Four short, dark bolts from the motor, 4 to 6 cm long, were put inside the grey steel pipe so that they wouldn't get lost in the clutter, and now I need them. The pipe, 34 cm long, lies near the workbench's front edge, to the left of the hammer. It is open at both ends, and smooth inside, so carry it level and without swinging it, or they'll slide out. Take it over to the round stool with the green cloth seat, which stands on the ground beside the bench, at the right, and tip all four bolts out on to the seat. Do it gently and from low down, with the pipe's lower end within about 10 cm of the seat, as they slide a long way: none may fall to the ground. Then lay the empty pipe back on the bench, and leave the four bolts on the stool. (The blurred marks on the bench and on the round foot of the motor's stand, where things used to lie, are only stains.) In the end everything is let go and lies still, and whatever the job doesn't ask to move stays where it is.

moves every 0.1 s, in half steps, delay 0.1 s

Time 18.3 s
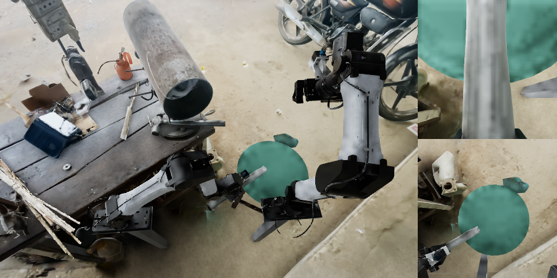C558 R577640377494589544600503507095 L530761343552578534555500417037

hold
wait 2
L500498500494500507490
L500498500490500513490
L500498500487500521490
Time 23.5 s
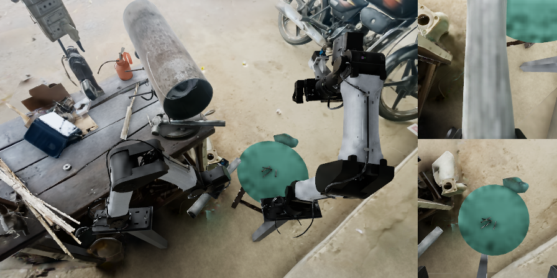C558 R577640377494589544600503507095 L501726334532588536582494443037

L402420498522450486490
L390422501520450491490
L379426505518448497490
L371432509516448502490
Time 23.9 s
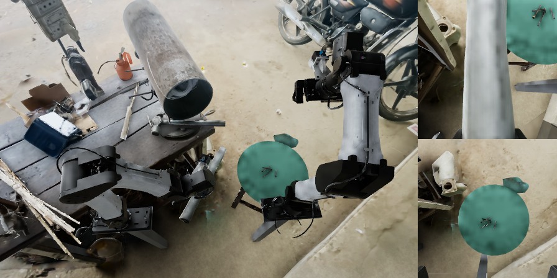C558 R577640377494589544600503507095 L490709332534580549591485461037

L364438516513448510490
L359444520511448515490
L354450529508448518490
L354448535507450521490
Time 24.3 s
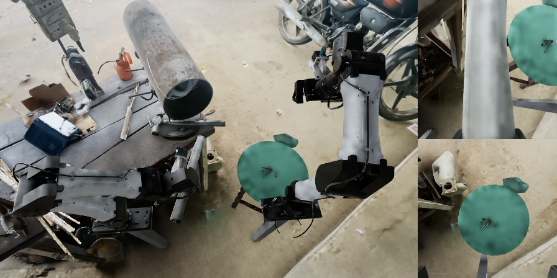C558 R577640377494589544600503507095 L474695333527578557596480482037

L368452542507454521490
L385454542508460518490
L399464538506466519490
L402474541505470522490
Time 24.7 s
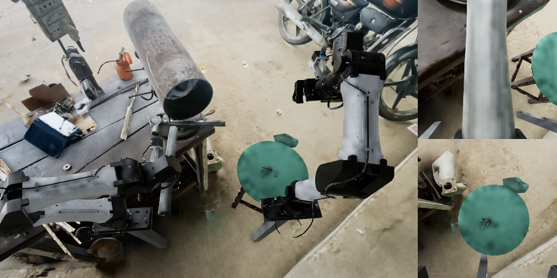C558 R577640377494589544600503507095 L457686338513578561598481504037

L406476544505472522490
L411478546504476520490
L416484548502480521490
L421490549500484520490
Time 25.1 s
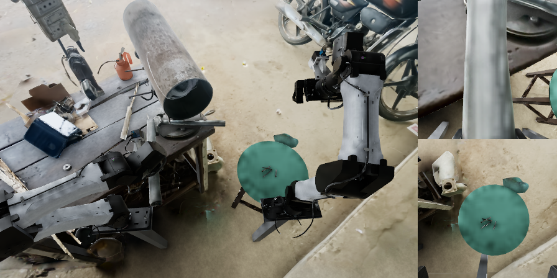C558 R577640377494589544600503507095 L442682345499577563596483522037

L428496550499488518490
L431504553498492516490
L435508558500494515490
L439512561499496513490
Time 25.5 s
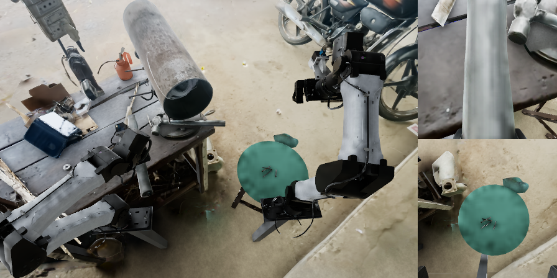C558 R577640377494589544600503507095 L428682351487578561593488535037

L441524562499498513490
L441536560497500514490
L441542560497500514490
L440546558497500514490
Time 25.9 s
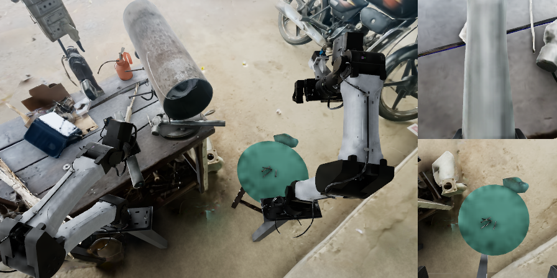C558 R577640377494589544600503507095 L416685357480579558590492543037

L439546561499500513490
L436546559501500513490
L434548556502502510490
L434550554502502510490
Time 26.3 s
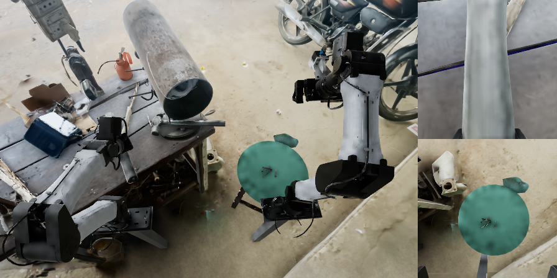C558 R577640377494589544600503507095 L405691362474580554588496548037

L433550552504502509490
L458536544504504509490
L470542537506506508490
L478546531506506508490
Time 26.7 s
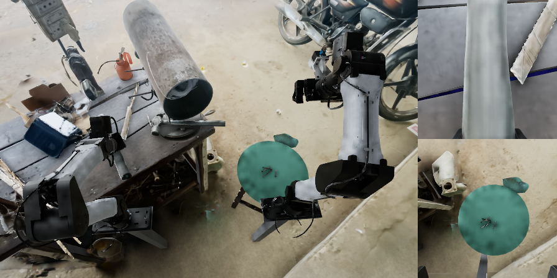C558 R577640377494589544600503507095 L396697366471580552586498551037

L479554526505506507490
L479554522502504506490
L481542521505504507490
L484532524507504506490
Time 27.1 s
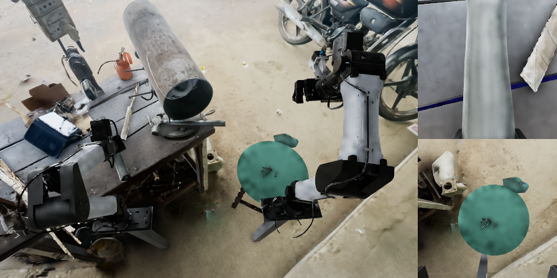C558 R577640377494589544600503507095 L394704367471581552587499550037

L487524521507504506490
L490526517504502505490
L493528514502502506490
L496530510
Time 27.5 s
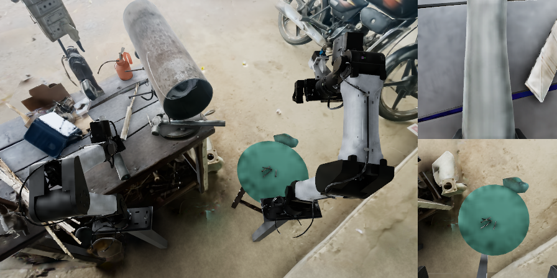C558 R577640377494589544600503507095 L393706369471579554587498550037

L496532506
L496534506
L496528506
L496524506
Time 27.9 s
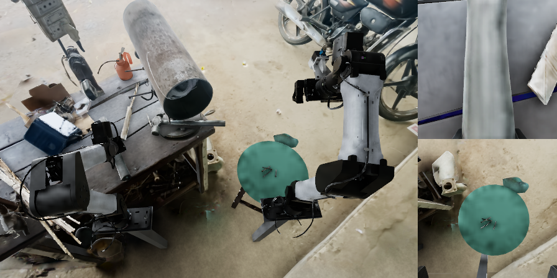C558 R577640377494589544600503507095 L393708369471579553587498550037

L496518506
L496516506
L498518505
L497520503
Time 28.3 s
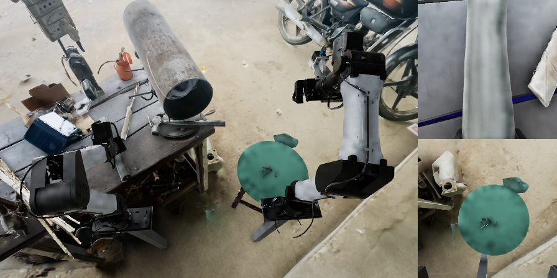C558 R577640377494589544600503507095 L393709370471579554587498550037

L497516503
L497506503
L496496506
L495496504
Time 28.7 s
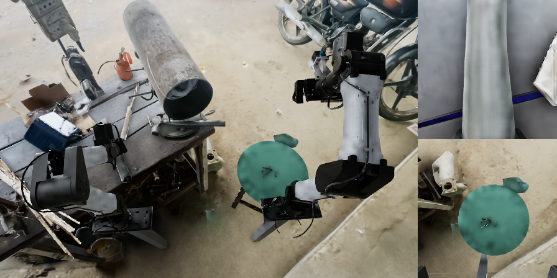C558 R577640377494589544600503507095 L392711370470579554587500549037

hold
hold
L501504497
L501502497
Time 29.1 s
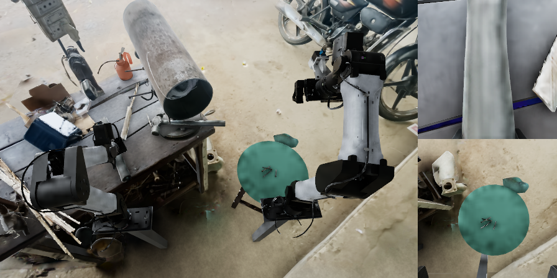C558 R577640377494589544600503507095 L392710370469578554587500549037

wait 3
L502502499499500498524
L501502497499500498524
L501502497499500498521
L505508491
L506510489494502496500
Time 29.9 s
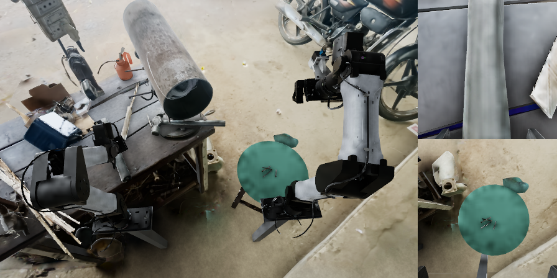C558 R577640377494589544600503507095 L392709371469576556587499549060

L506510489494502496500
L506478489495502498517
L505444491495502498517
L505398496497502499528
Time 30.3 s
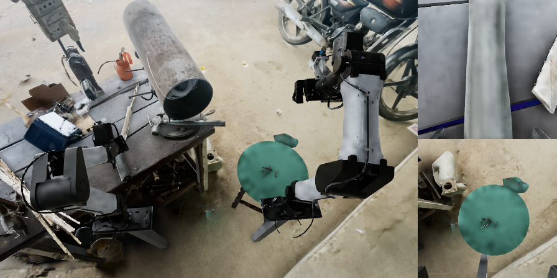C558 R577640377494589544600503507095 L392707370469577555587500549076

L502370499497502499519
L505418487490502498510
L507478475483502496500
L509528470478502494500
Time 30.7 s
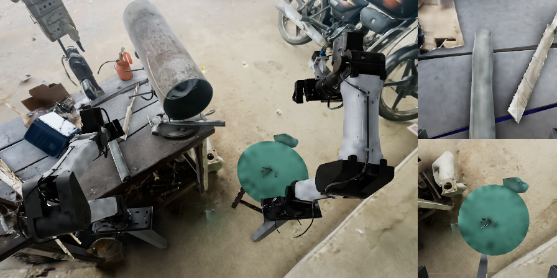C558 R577640377494589544600503507095 L391686374468573561587498549094

L509534475481502495500
L505522487488502497500
L505516491492502497500
L503512497
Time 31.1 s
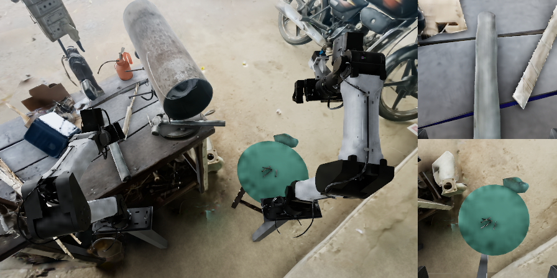C558 R577640377494589544600503507095 L392690370469578555587500549094

L503506501
hold
hold
hold
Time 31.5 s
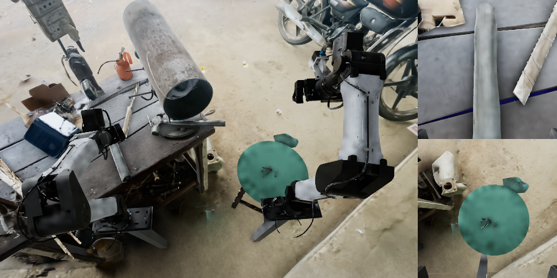C558 R577640377494589544600503507095 L392691370470579554588500548094

hold
hold
hold
hold
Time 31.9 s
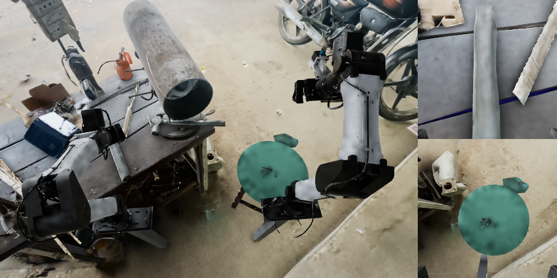C558 R577640377494589544600503507095 L392691370470579554588500548094

hold
hold
hold
hold
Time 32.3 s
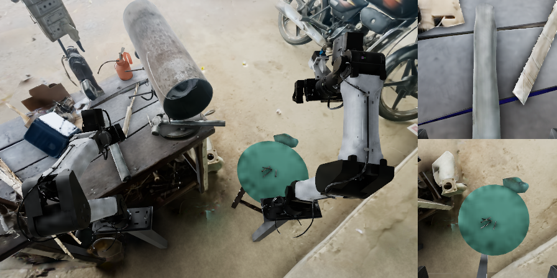C558 R577640377494589544600503507095 L392691370470579554588500548094

hold
hold
hold
hold
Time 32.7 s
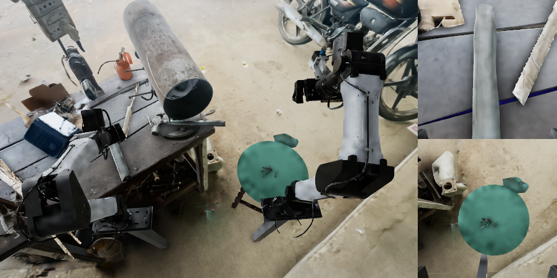C558 R577640377494589544600503507095 L392691370470578554588500548094

done
